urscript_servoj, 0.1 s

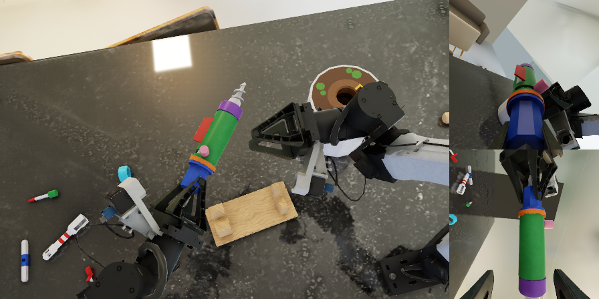R joints 26 89 34 64 -61 -89, 258 -59 256, 5 100 8, -13 -7 99, 61. L joints -68 63 23 44 -29 -43, 205 59 268, 78 -63 6, -48 -53 70, 30. Camera 5 8 844, 39 -2 -92, -24 -97 -8
servoj([0.4457, 1.5497, 0.5967, 1.1254, -1.0680, -1.5470]) # right
rq_move(85) # right
servoj([-1.1874, 1.0915, 0.3943, 0.7611, -0.5015, -0.7473]) # left
rq_move(173) # left

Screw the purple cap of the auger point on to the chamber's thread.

servoj([0.4495, 1.5600, 0.6324, 1.1246, -1.0874, -1.5063]) # right
rq_move(86) # right
servoj([-1.2206, 1.1687, 0.4107, 0.8142, -0.5068, -0.9224]) # left
rq_move(255) # left
